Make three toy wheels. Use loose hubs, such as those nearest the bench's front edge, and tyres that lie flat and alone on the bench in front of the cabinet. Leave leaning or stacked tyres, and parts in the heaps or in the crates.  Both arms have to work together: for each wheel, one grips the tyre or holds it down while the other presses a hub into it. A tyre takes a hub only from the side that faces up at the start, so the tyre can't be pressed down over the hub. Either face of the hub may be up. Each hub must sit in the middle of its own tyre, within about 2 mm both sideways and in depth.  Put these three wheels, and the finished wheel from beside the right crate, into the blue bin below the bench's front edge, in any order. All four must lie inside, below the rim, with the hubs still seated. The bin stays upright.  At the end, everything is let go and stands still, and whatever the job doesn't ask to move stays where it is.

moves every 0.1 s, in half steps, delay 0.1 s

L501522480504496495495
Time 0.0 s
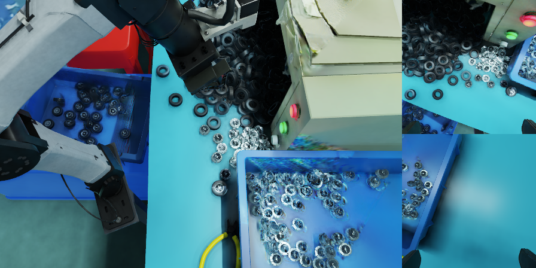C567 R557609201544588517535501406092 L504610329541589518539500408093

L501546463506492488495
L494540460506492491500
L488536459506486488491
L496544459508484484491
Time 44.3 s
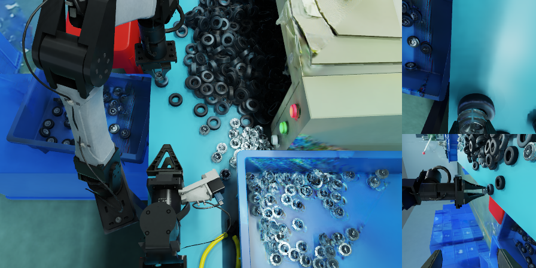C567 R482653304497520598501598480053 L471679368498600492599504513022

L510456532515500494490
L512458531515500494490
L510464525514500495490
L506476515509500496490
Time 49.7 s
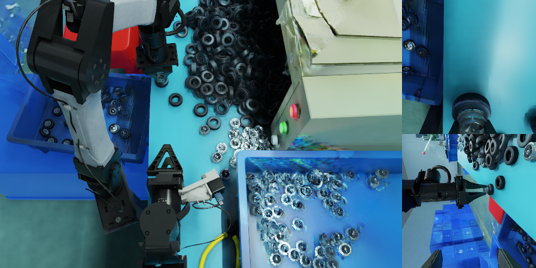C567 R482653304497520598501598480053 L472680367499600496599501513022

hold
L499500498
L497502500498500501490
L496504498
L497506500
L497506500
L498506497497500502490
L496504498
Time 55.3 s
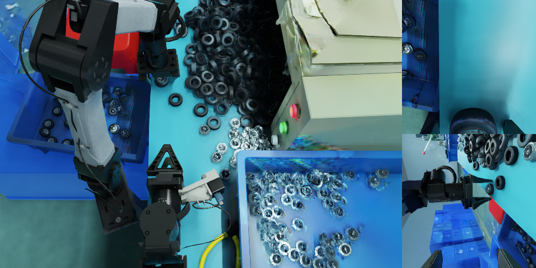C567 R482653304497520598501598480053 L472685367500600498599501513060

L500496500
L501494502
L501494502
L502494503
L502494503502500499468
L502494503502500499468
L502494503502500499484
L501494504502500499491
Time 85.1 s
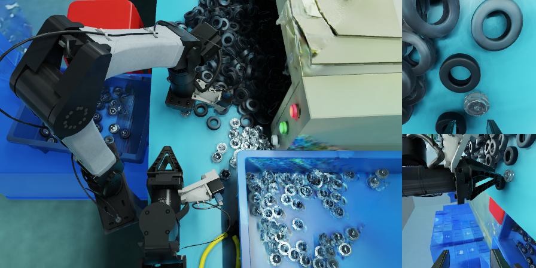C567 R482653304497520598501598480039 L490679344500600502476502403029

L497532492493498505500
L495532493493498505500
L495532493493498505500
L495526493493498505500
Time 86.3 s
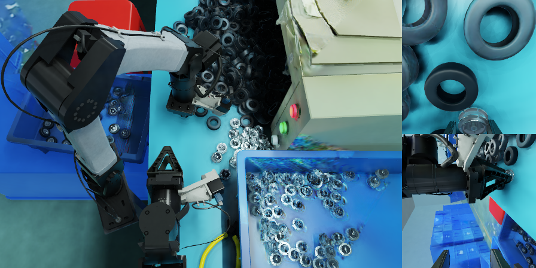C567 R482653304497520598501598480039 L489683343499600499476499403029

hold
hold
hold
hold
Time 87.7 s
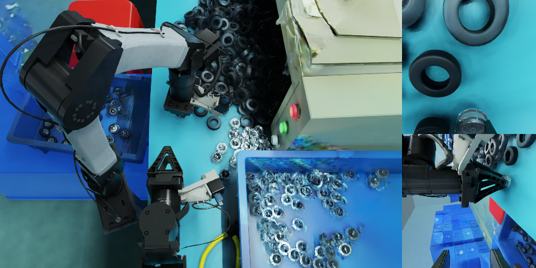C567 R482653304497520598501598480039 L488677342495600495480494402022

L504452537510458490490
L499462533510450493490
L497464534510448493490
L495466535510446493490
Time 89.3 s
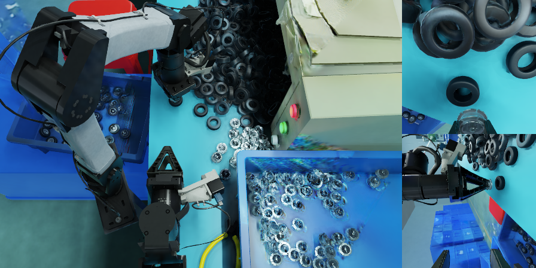C567 R482653304497520598501598480039 L483675350497600497557499418022

L495500518503492498490
L496498515503494498490
L498494514503494498490
L496494512
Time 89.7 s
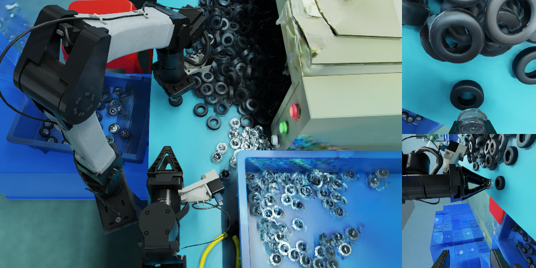C567 R482653304497520598501598480039 L483676351498600497559499419022

L496494512
L496494512
L498494511
L500494510
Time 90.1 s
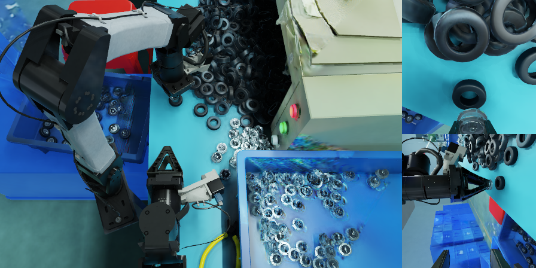C567 R482653304497520598501598480039 L482676351498600497560499420022

L501496509
L503496508
L505496507
L503496505
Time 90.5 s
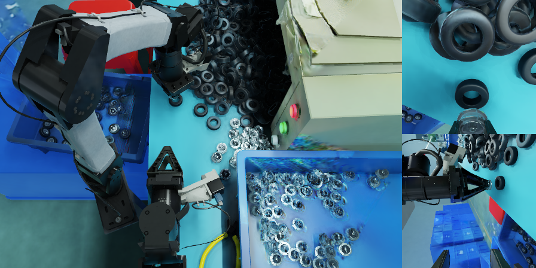C567 R482653304497520598501598480039 L482675352498600498561499421022

hold
hold
hold
L503506500
L503512500502502499490
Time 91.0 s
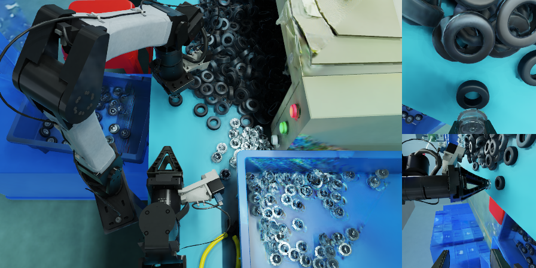C567 R482653304497520598501598480039 L482675353499600499561500421022

L502516499
L497520492499502498490
L495526486
L491530480
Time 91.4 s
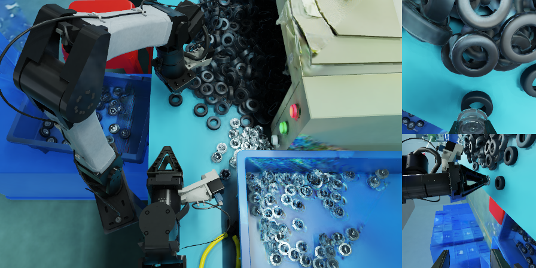C567 R482653304497520598501598480039 L484676356502600503561501421022

L488528476493502505490
L488522476493502505490
L487518478493502505490
L487518478493502505490
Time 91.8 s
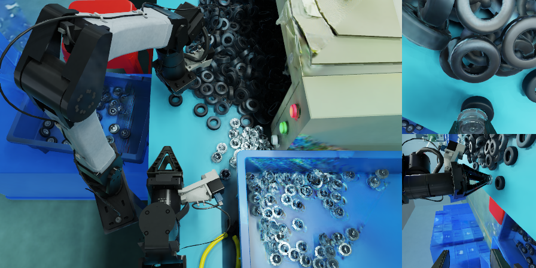C567 R482653304497520598501598480039 L484677355502600503561501421022

L487518478493502505490
L487516478493502505490
L491510484495502503490
L496506491
L498502494
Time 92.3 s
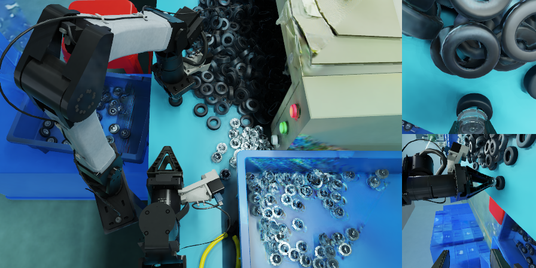C567 R482653304497520598501598480039 L483679353501600501561500421022

L499502496
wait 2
L499502496
L497504492497500502490
L498504494
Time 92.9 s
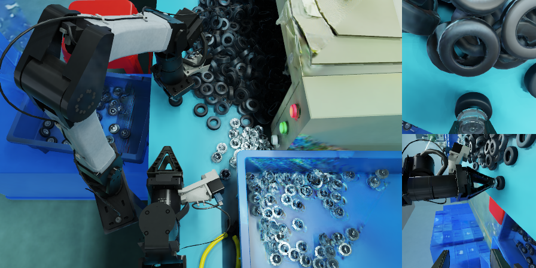C567 R482653304497520598501598480039 L482679353500600500561500421022

L499504498
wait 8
L500502497497500500490
L500504497
L500504497497500500490
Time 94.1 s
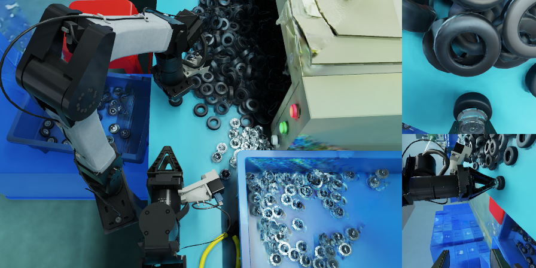C567 R482653304497520598501598480039 L482680352500600499561499421022

L500504497
L502506496496500501490
L502506496
L502506499
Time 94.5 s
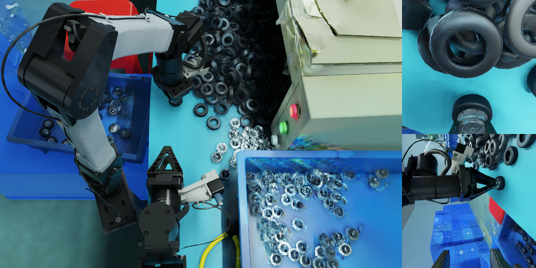C567 R482653304497520598501598480039 L482681352499600498561499421022

L500508497496500501490
L500508497
L502508496
L502508496
L500508497
L500506497
L500506497
L500506497
L500506497
L500506497496500501539
L500506497496500501539
L502504499497500500522
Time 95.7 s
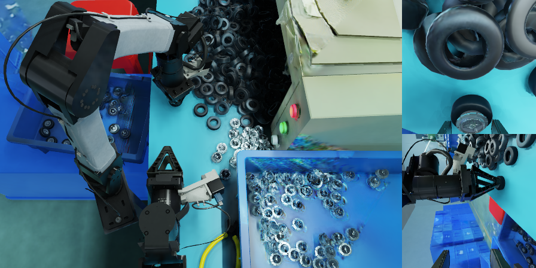C567 R482653304497520598501598480039 L481683351497600495561498421059

L505496504
L505494504
L505496504
L503500505503500498500
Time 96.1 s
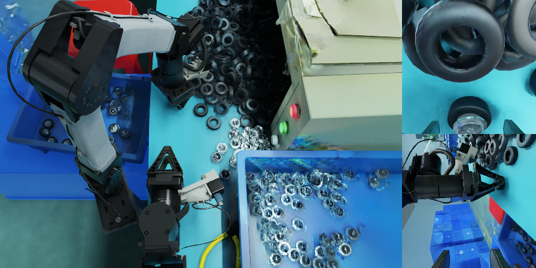C567 R482653304497520598501598480039 L482683351498600495561497421059

L503506505506500498500
L501510504506500498500
L498516501506500498500
L496512498
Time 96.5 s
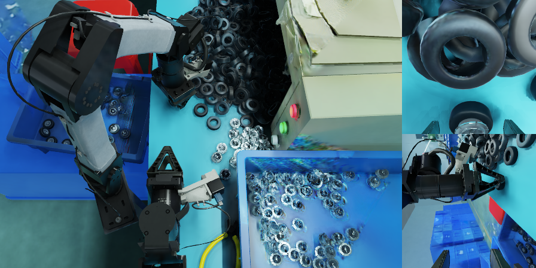C567 R482653304497520598501598480039 L482684352499600497561498421059

L497508495
L498504497
L498504497
L496504498
L496504498
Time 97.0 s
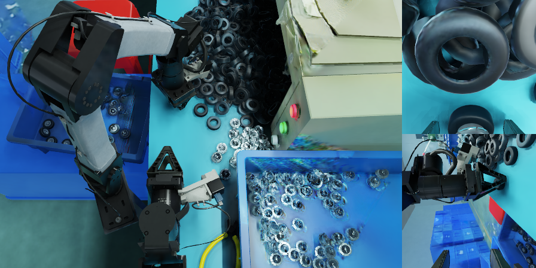C567 R482653304497520598501598480039 L482685352500600497561498421059

L496502498
hold
hold
hold
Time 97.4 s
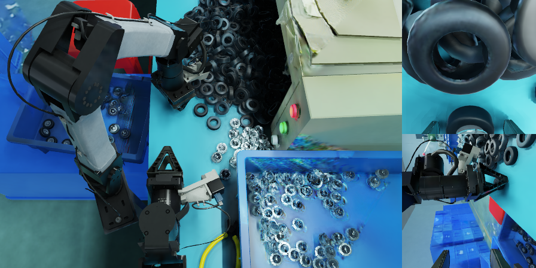C567 R482653304497520598501598480039 L482685351500600497561498421059

hold
L502496503
L503494505503500498500
L503494505
L503494505
L502494503502500499468
L502494503502500499468
L502494503502500499485
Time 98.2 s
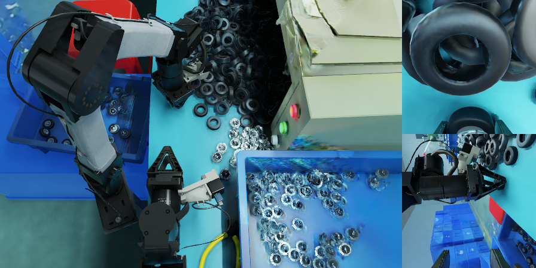C567 R482653304497520598501598480039 L482685352500600498561499421037

L502494503502500499491
L502494503502500499491
L502494503502500499491
R500502507 L501466502
R500504514503500500500 L500438500
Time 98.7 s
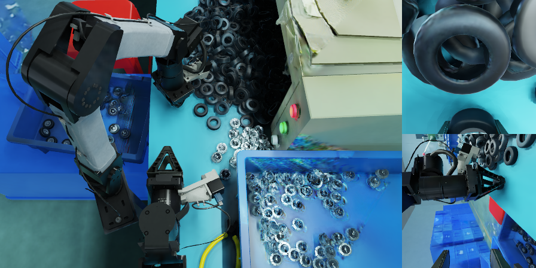C567 R482653304497520598501598480039 L481683350499600497561498421037

R500506524 L503422508503494498490
R500508534506500501500 L509420520509486496490
R500510544507500500500 L509442516508472497490
R499510547507500500500 L506460513506460498490
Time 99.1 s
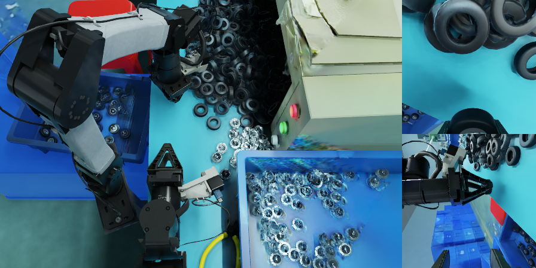C567 R482654308497517598500598483039 L481673350500600498564499423037

R500512549507500500505 L504470509503452498490
R502512548507500500505 L504470509502446499490
R502512548509500499500 L505466511503444498490
R502514548509500499500 L506466513504444499490
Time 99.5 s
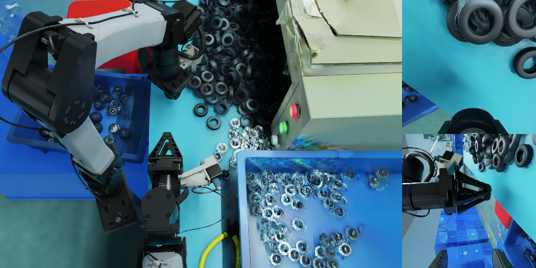C567 R481655315497512599500599488043 L481669349499600497582499442037

R503516549507500500500 L507466510504444499490
R503516549507500500500 L504468509504444499490
R503514549509500499505 L503468510504444499490
R502514545507500500505 L503468510504448499490
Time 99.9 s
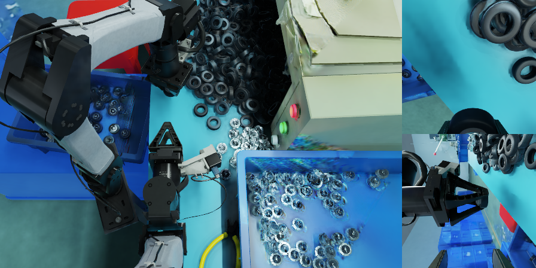C567 R481656323497508600500600492046 L480666349499600496594500465037

R503516535 L505472511506458498490
R504514529504500499500 L505474511506464498490
R504512527 L503476510504466499490
R504514527504500499500 L503476510503468498490
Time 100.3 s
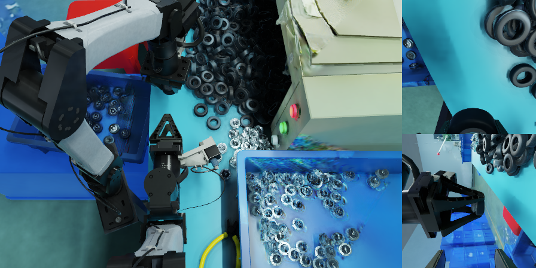C567 R481657326497506600500600494047 L480664348499600497598500480037

R504512527 L503478510503472498490
R504512527504500499500 L504476509504470499490
R503512525 L504476509504468499490
R502516520 L503478510504472499490
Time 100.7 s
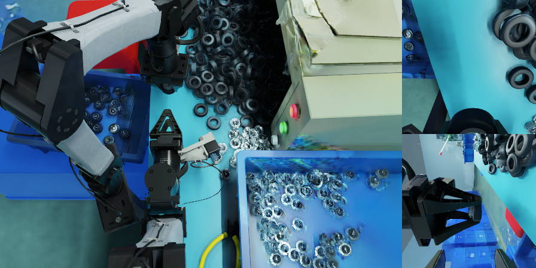C567 R481658329497504600500600496047 L480662348499600497600500493037

R503514515 L503482510503480498490
R505512511 L504484512503488498490
R507510510 L504486512503492498490
R505512511 L504486512503494498490
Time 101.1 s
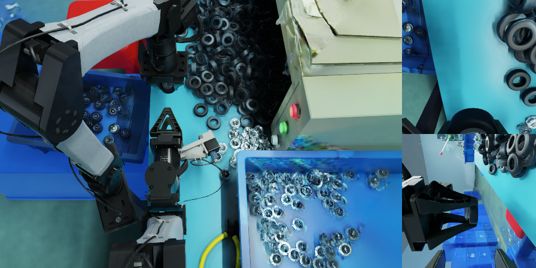C567 R481658330497504600500600496047 L480661348500600497600500499037

R504510509 L505488511
R502510506 L504488512
R502506503 L503490508
L501496504
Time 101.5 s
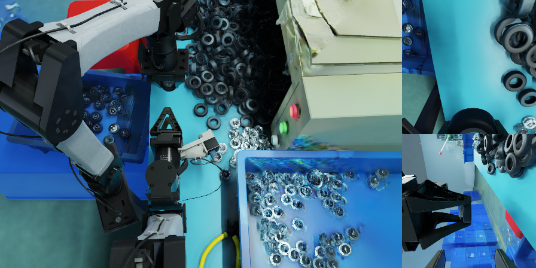C567 R480659331497504600500600496047 L481660349500600498600500501037

hold
hold
hold
hold
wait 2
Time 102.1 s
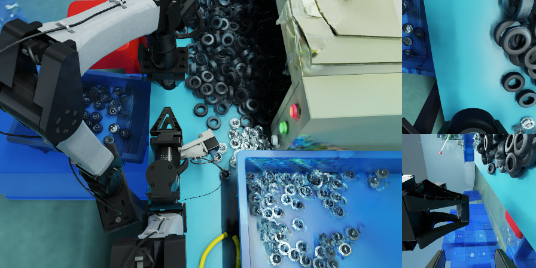C567 R481659331497504600500600496047 L481660349501600499600499502037

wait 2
R500498527
R498496553
R497496568
R498500563
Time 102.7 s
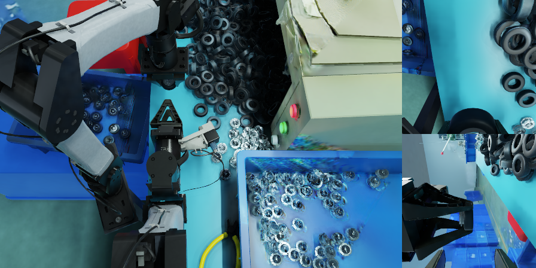C567 R480658338497503600500600497047 L481660349501600499600499502037

R498502553
R498504538
R498504531
R497506527
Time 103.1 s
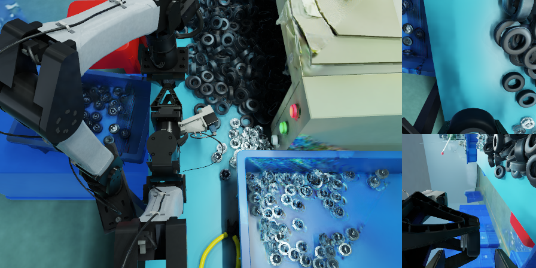C567 R480657346497502600500600498047 L481660349501600499600499502037

R497506524
R497506520
R497508517
R497508517
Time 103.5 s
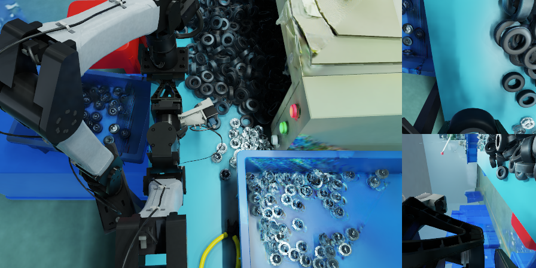C567 R480657351497502600500600498047 L481660349501600499600499502037

R497508517
R498508514
R499508508
R499510506
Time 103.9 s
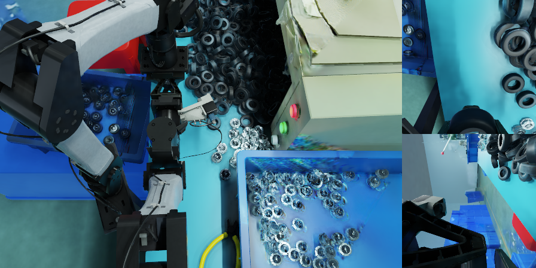C567 R480657352497502600500600498047 L480659350500600500600500502037

R498512504497500500460 L499504496
R500510503497500500460 L499504496
R499518498496500501474 L500504493
R499504498498500501488 L500504493
